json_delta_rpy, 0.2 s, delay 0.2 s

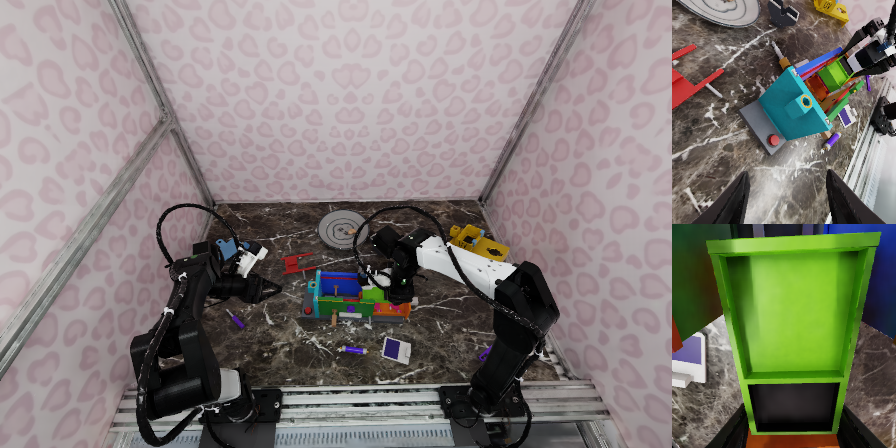R 266 -114 96, 3 1 -100, 100 -6 3, 56. L 253 233 167, 25 -78 -57, -58 -59 55, 57. Camera -140 64 874, 66 -1 -75, -2 -100 0

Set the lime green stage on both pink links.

{"right": {"position": {"x": -1.5, "y": -0.3, "z": -1.9}, "rotation": {"roll": -0.1, "pitch": -0.9, "yaw": -0.1}, "grip": 0.16}, "left": {"grip": 0.62}}
